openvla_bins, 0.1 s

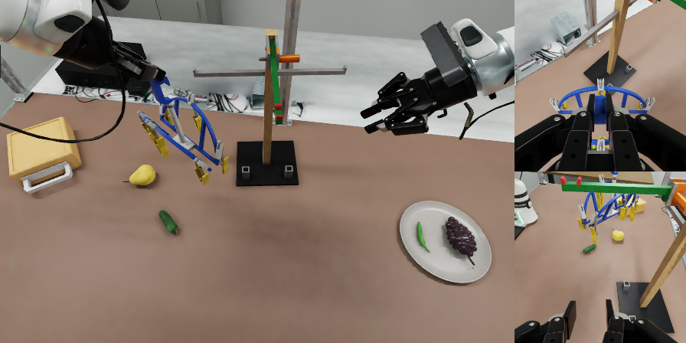R 229 -104 569, -76 35 55, -2 -86 52, 37. L -194 -189 533, 45 4 89, 72 57 -39, 14. Camera 839, 0 -57 -82

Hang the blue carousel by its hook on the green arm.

119 130 128 127 128 128 106 136 135 119 128 136 140 1
